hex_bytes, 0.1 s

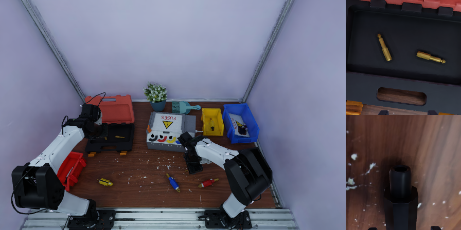R 92 841 337, 0 100 -1, 24 -1 -97, 46. L -376 720 485, -7 88 46, 99 0 16, 34. Camera 877, -1 77 64, 100 1 0

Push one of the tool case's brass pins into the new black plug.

7FE80781C8008008007BB800800800800800800A0F
